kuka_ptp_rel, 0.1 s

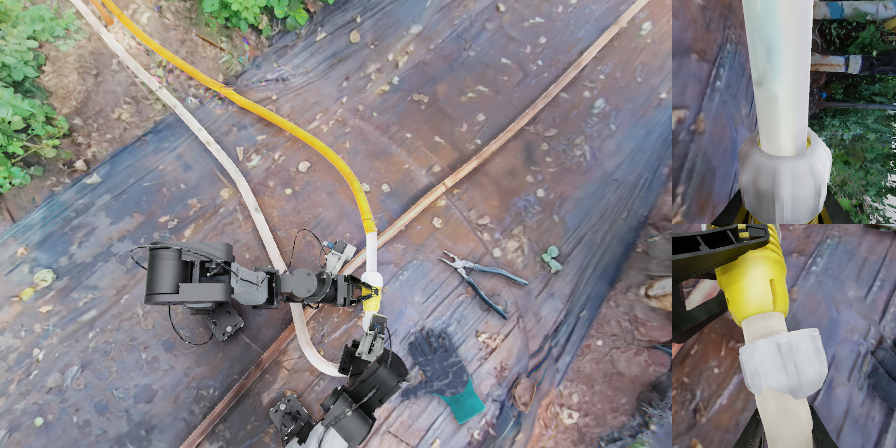R joints 8 57 28 -28 -16 -24, 238 -117 80, 48 34 -81, 59 -81 1, 28. L joints -36 96 16 66 3 -87, 307 -36 96, 76 -61 -24, 15 -19 97, 42. Camera 179 -75 1002, 18 22 -96, 79 -62 0

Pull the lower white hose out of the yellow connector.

R: PTP_REL {A1 -1.84, A2 -1.76, A3 -0.66, A4 -1.44, A5 -1.05, A6 -1.51}
R: GRIP(9.8)
L: PTP_REL {A1 3.30, A2 0.14, A3 0.64, A4 -0.63, A5 3.42, A6 0.75}
L: GRIP(27.9)
